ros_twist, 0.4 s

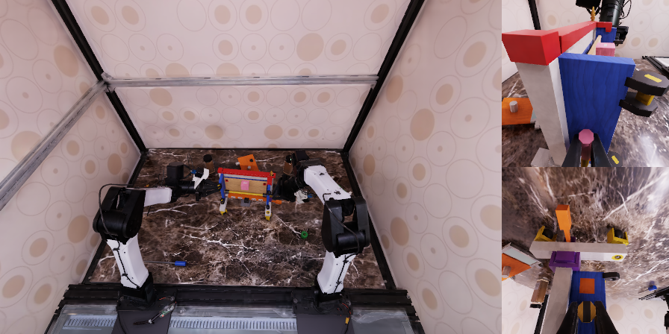R 363 -157 123, 9 53 -84, -99 11 -4, 14. L 389 85 140, 9 -98 -15, -100 -9 2, 11. Camera -121 -72 885, 64 2 -77, 2 -100 -1

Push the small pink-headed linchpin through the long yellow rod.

right_twist: {linear: {x: 0.000, y: 0.000, z: 0.000}, angular: {x: 0.00, y: 0.00, z: 0.00}}
right_gripper: {position: 0.012}
left_twist: {linear: {x: -0.001, y: 0.002, z: -0.011}, angular: {x: 0.01, y: 0.04, z: 0.02}}
left_gripper: {position: 0.000}
